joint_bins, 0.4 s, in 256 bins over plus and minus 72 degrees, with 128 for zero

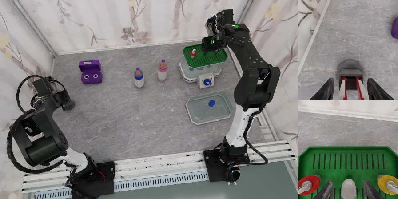R joints 0 115 109 -52 -5 -7, 511 -308 193, 53 7 -85, 12 -99 0, 48. L joints 22 94 53 -15 3 5, 367 459 78, 54 18 -82, 31 -95 -1, 50. Camera -108 42 872, 46 -3 -89, -11 -99 -2

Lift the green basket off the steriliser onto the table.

128 128 128 128 127 127 23 128 128 128 128 128 128 132
